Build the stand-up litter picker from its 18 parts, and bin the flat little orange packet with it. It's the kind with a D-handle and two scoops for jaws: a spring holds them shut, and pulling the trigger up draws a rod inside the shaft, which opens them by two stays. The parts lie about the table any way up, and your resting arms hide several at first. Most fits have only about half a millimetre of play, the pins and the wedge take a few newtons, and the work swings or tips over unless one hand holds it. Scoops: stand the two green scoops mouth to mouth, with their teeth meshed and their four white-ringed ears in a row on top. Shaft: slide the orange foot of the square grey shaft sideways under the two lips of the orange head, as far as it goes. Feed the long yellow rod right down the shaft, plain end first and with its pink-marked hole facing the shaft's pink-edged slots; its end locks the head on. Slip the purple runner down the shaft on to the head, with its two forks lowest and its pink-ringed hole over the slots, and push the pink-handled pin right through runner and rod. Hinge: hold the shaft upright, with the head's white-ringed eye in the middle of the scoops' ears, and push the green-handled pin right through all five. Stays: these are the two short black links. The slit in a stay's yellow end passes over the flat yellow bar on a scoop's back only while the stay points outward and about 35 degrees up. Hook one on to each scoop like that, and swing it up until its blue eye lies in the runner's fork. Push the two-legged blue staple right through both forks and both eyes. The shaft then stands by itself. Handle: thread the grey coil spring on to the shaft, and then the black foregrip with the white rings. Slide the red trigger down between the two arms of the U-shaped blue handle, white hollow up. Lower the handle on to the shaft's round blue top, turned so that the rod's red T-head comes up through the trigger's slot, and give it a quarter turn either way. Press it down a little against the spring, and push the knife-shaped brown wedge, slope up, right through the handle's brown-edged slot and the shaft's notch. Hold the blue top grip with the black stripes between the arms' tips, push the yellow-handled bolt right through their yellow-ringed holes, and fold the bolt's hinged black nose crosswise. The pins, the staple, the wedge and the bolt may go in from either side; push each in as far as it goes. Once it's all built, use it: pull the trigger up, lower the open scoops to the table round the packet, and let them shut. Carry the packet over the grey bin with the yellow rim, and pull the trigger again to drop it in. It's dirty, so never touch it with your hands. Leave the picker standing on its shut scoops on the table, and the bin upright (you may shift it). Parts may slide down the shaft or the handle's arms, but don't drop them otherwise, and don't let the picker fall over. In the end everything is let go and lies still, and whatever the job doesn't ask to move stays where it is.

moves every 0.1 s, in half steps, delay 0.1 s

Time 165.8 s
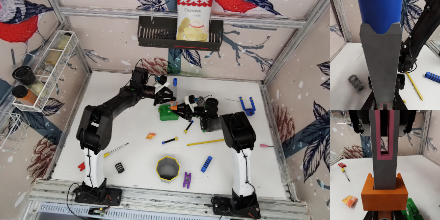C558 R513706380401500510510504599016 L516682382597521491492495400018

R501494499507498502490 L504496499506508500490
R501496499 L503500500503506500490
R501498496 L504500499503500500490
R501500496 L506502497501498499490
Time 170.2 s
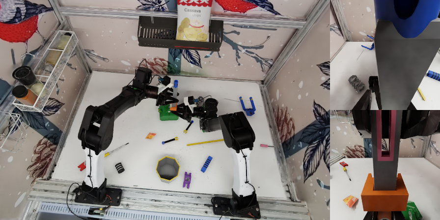C558 R512706379400500507507501600016 L518682382597524492492497400033

L501494496
L501494496
L501494496
L501494496
L501494496499502499519
L501494496499502499519
L501494496499502499510
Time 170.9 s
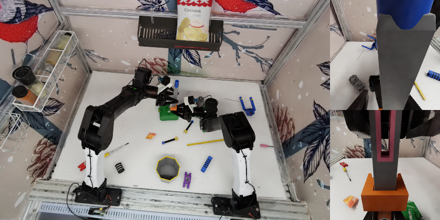C558 R512706379400500507507501600016 L518682382597524492492497400051

L501496496
L501496496
L503496497
L501496499
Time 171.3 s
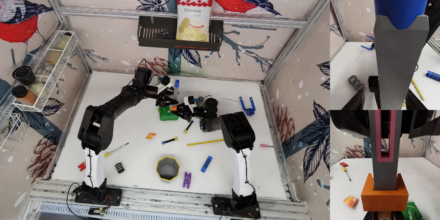C558 R512706379400500507507501600016 L518682382597524491491497400051

hold
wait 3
R523496506501510499490 L472492502503500500480
R545492509501518499490 L443484507503500500480
R544492511500516500490 L445484506501500501489
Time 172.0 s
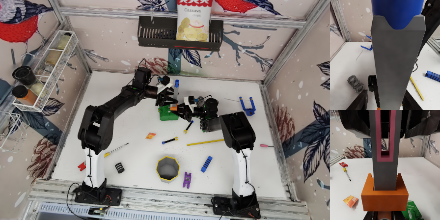C558 R514705379401500510510502599016 L516682382597524491491496400032

R556490515503520500490 L468494489501498510500
R565492515503524500490 L503504469502500520500
R565494510503524500490 L518510461504500524500
R572488514506528500490 L535522458504496530500
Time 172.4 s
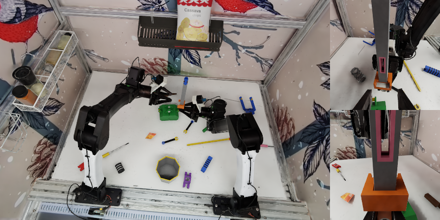C558 R525704381402500522522504597016 L512683380595529492493494400032

R576484516507530499490 L545534460504492535500
R578486514506530500490 L547540460503490538500
R582484516507530499490 L549548459503488541500
R583484517507532499490 L546556461501486544500
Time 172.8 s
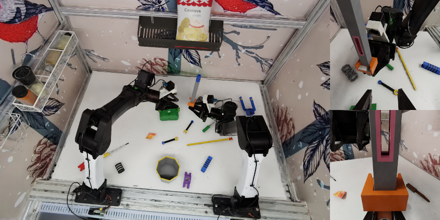C558 R538701384407500537537503593016 L521686373590543493494496400032

R582488516506530497490 L542558465499484542500
R582486516506532497490 L542558465498484544500
R582486516506532497490 L542554465501484544500
R580490514506530497490 L540552470501484544500
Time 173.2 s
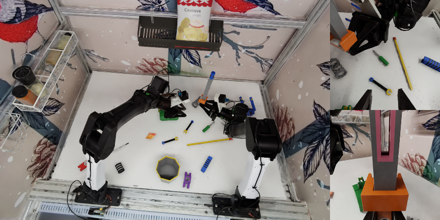C558 R552698386415499553553502585016 L529693365581559495498495400032

R583492514506530497490 L543554473501484544500
R585492516503532497490 L543564475499482545500
R582490513503530497490 L540576475498482547500
R578488514503530497490 L539584468496482551500
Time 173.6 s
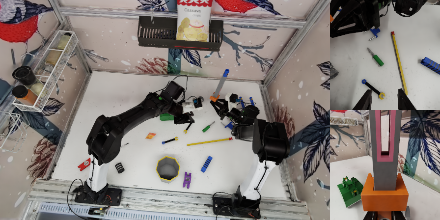C558 R567695389425499566566501575016 L539696359570571499502497400032

R575492514503528497490 L540584467498482552500
R563502511500524497490 L535576470499482548500
R539508506499516499490 L527574471498482547500
R517510503497508497490 L517570475498482544500
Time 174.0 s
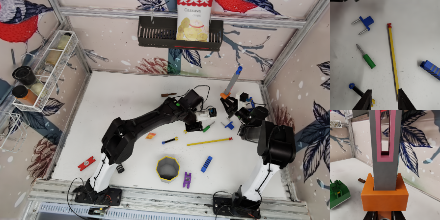C558 R578693390435498576576500565016 L548703352556583502506498400032

R501510501 L513566479499484542500
R499510501 L506562480498486538500
R497510500 L496554484498490532500
R497510500 L492550486499490528500
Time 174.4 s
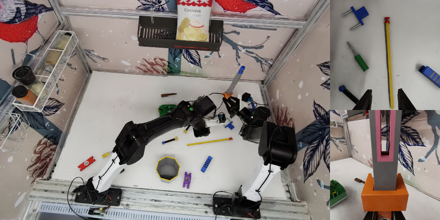C558 R579693391436499577577500564016 L553708348545589504511499401032

R497510500 L492546489499492525500
R497508500 L497544489501494524500
R497506500 L500542489500494523500
R497504500 L496544487500494523500
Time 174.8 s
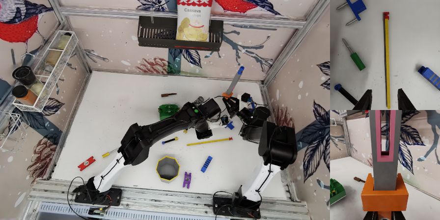C558 R579694391436499577577499564016 L555709347540592505513500401032

R497504500 L495544486500494523500
R497504500 L493544487500496523500
L492540491500496520500
L487538493500498517500
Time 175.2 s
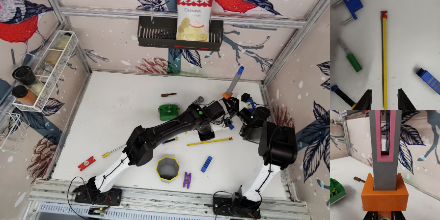C558 R579694391436499577577499564016 L557711346536593505515500401032

L485536495500498517500
L486534497501498516500
L487534498501498513500
L489534497501498513500
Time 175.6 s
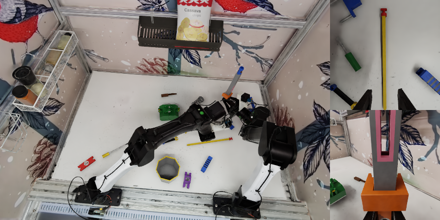C558 R579694391436499577577499564016 L556711346534594506515500401032

L492532497500498511500
L492528497498500510500
L494516497
L499496501
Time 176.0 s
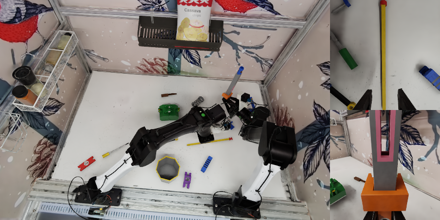C558 R579694391436499577577499564016 L554717345528596505516500401032

L504484504
L506484503
L503486503
L501492501
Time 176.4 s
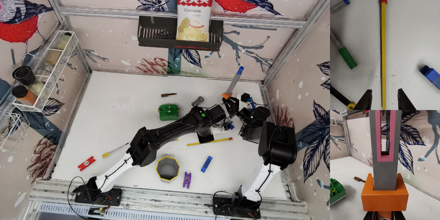C558 R579694391436499577577499564016 L554716345529596505516501401032

L501494501
L500494500
L500494500
L500494500
L500494500
L510494504502500487500
L515494507503500480500
L521488507503500475500
L537474512505500468500
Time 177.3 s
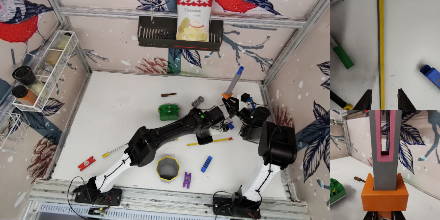C558 R579694391436500577577499564016 L554719344530595504515500401032

L542468515505500462500
L541470516505500462500
L534474518505498465500
L531472518505498473500
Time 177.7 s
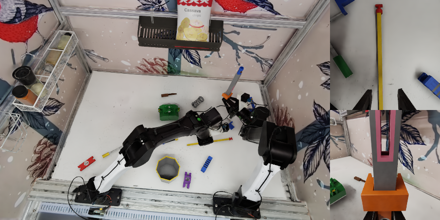C558 R579694391436500577577499564016 L557719344543590506514499401032

L524472516503498480500
L518474513502498484500
L510478510500498489500
L507480510500498492500
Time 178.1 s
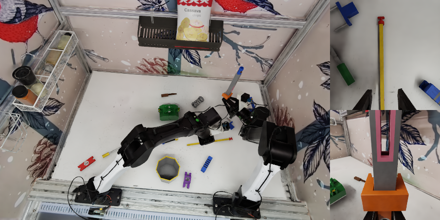C558 R579694391436500577577499564016 L560718345548588507514500401032

L503482509500498494500
L501484507
L501486504
L501490501
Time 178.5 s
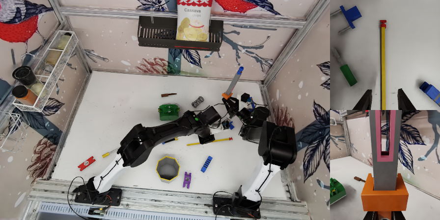C558 R579694391436500577577499564016 L560716346549587507515499401032

L503496500
hold
L500504500
L500504500
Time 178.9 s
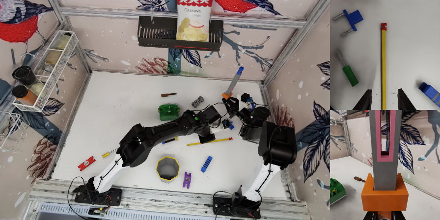C558 R579694391436499577577499564016 L560715346550586507515500401032

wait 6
L506522500
L511540503
L517558503
L518576505
L513578502
L511578497
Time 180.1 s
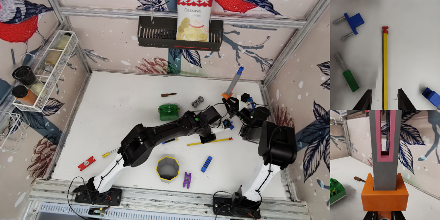C558 R579694391436499577577499564016 L562719347552585508515500401032

L510570496
L510568496
L507566496
L504566496
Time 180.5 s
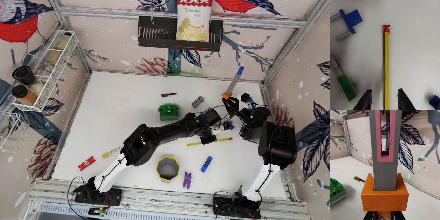C558 R579694391436499577577499564016 L564723348552585508515500401032

L503562494
L504560496
L504558496
L504560496
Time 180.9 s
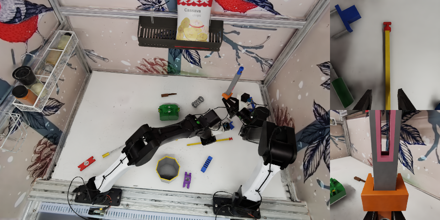C558 R579694391436499577577499564016 L565726348552585508515500401032

L503556494
L503546494
L501538496
L501536496
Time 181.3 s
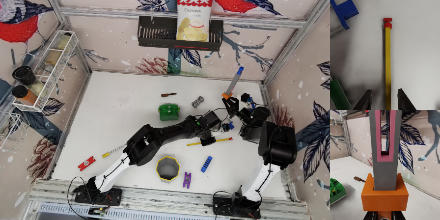C558 R579694391436499577577499564016 L565729349552585508516500401032

L500536494
L500536494
L500534494
L499522496
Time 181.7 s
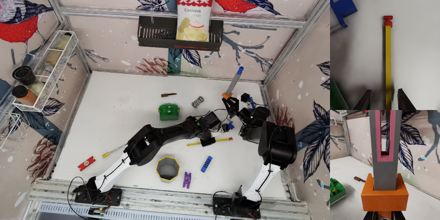C558 R579694391436499577577499564016 L565732349551586507516499401032

L500510497
hold
hold
hold
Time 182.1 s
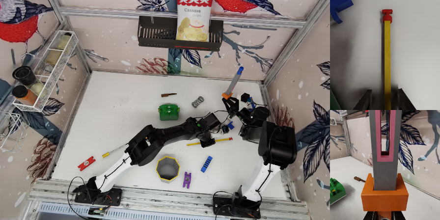C558 R579694391436499577577499564016 L565733348550586508516500401032

hold
hold
L499500499500498500468
L499500499500498500468
L499500499500500500488
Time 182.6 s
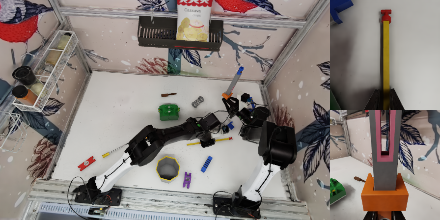C558 R579694391436499577577499564016 L565733348550586508516500401007

L499500499500500500493
L499500499500500500493
L499500499500500500493
hold
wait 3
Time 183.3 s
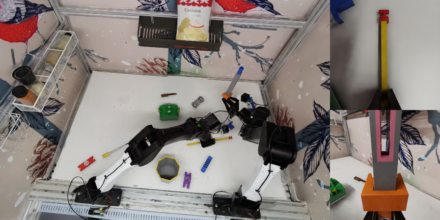C558 R579694391436499577577499564016 L565733348550586509516500401007

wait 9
L497472497
L497440497
L493408498
L492378500500498500493
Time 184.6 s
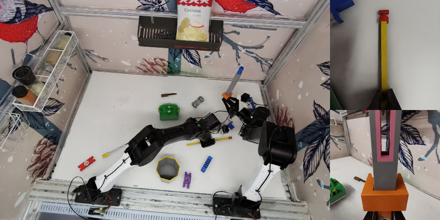C558 R579694391436499577577499564016 L564732348548587507516499401007

L467366506500488497493
L442362512500480494493
L418384515501472496493
L410414519500468497493
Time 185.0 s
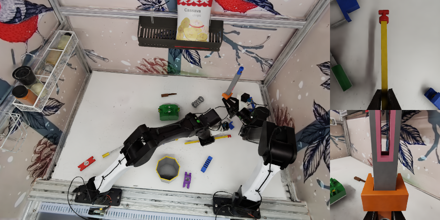C558 R579694391436499577577499564016 L557718345546588507521497402007

L409440529501464499493
L436456534503472497493
L440452533504472496493
L439442531504470493493
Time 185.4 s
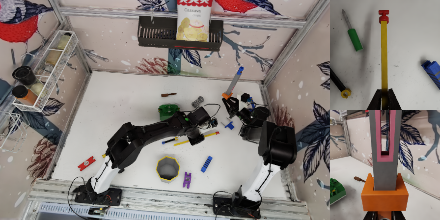C558 R579694391436499577577499564016 L543716345541591510534495406007

L423438530506466494493
L441436531507472493493
L441438534507472493493
L434446533506470494493
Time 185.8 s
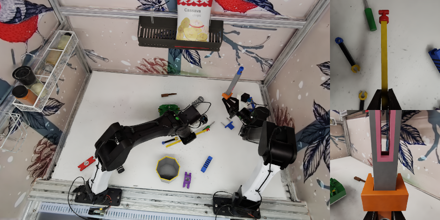C558 R579694391436499577577499564016 L532712346539591514546495411007

L416452528503468497493
L434452527504472496493
L433448526506472497493
L427452523504470499493
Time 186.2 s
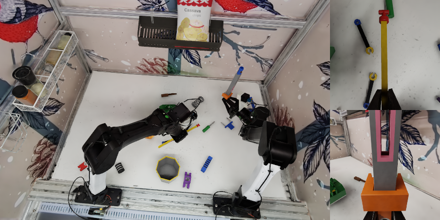C558 R579694391436499577577499564016 L521709347536591518556494418007

L409456521501468501493
L425458523503472500493
L425458523503472500493
L422460517503472503493
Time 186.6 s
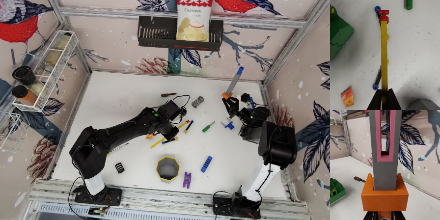C558 R579694391436499577577499564016 L510706348533592521567493426007

L408460517501468504493
L423462515503474503493
L422462517503472503493
L416464514501472504493
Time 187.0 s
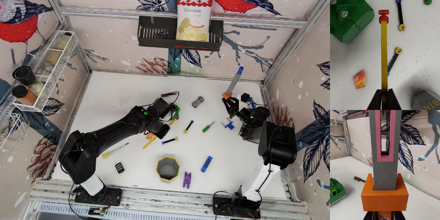C558 R579694391436499577577499564016 L498703349528593523575493435007

L402464514501468504493
L421466513501474504493
L421464510501474504493
L418466510501474504493
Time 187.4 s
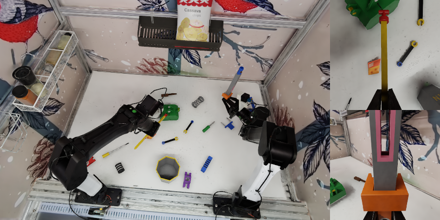C558 R579694391436499577577499564016 L487701350523594525583494445007

L402466511500470506493
L419468508501474504493
L419468505500474506493
L415470504498474507493
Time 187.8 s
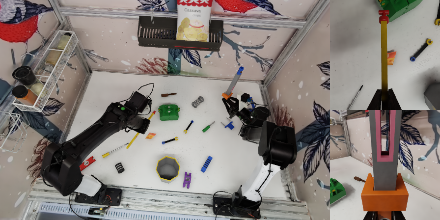C558 R579694391436499577577499564016 L475698351519595526590494456007

L401468504498470507493
L419470503500476506493
L419470500500476506493
L417470500498476507493
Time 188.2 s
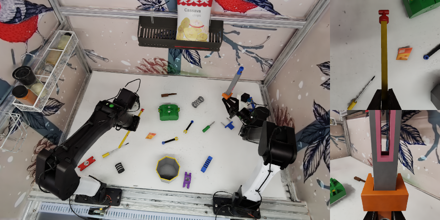C558 R579694391436499577577499564016 L463696351514596526595495469007

L409470501498474507493
L421468501500478506493
L435466502501484507493
L445466503503488506493
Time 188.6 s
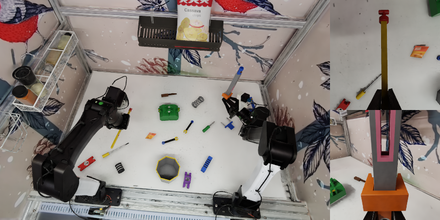C558 R579694391436499577577499564016 L451695351508597524598496482007

L452464505506490506493
L457462508507492504493
L465460506507494504493
L469460508508494503493
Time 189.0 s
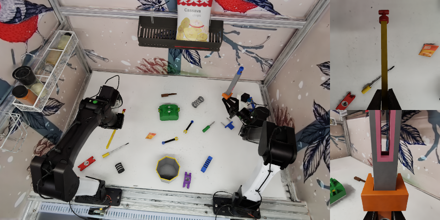C558 R579694391436499577577499564016 L446695351506597522599497487007

L470462509510494504493
L470464509507494504493
L469464508507494504493
L474464508507496504493
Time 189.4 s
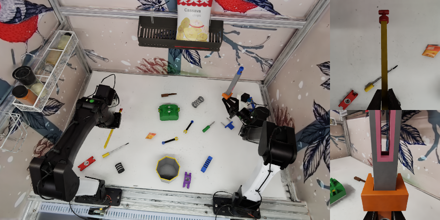C558 R579694391436499577577499564016 L443693351505597522599497490007

L480468508507498504493
L484470507508498503493
L486470508510498504493
L486470508510498504493
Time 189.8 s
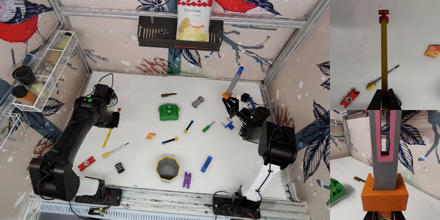C558 R579694391436499577577499564016 L442693351505598521600497491007

L486470508510498504493
L489472508508498503493
L491480505
L496492501
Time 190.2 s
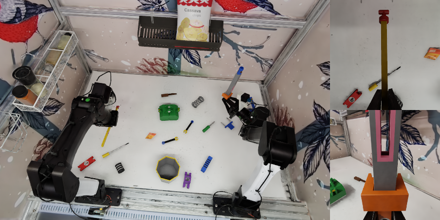C558 R579694391436499577577499564016 L441689352503597526600499492007

hold
hold
hold
hold
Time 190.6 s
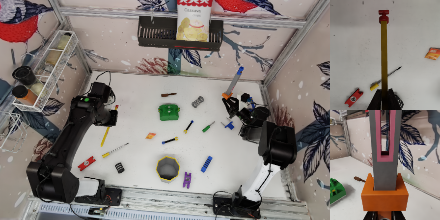C558 R579694391436499577577499564016 L440689352503597526600500492007

hold
R472500488500492500490
R444502476500484500490
R443502475500484500490
R433500468500480500490
R433494465503478500490
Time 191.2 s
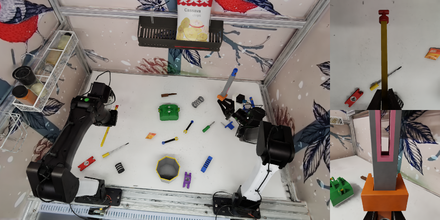C558 R571696388430500572572500570016 L440689352503597526600500492007

R422490459503474500490
R438486465503478500490
R437484463503478500490
R434482460506478500490
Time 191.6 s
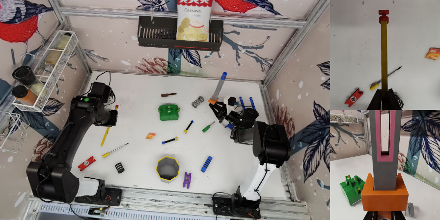C558 R560697384422501563563501578016 L440689352503597526600500492007

R420482455506474500490
R436478462506480500490
R439476462506480500490
R440476463506480500490
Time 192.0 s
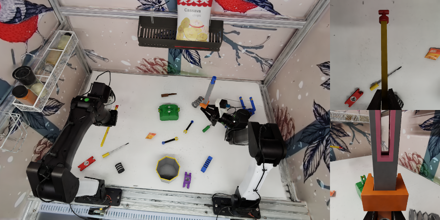C558 R548698378415501553553501585016 L440689352503597526600500492007

R434478460506478500490
R439480462504480501490
R451480466504484501490
R462480472504486501490
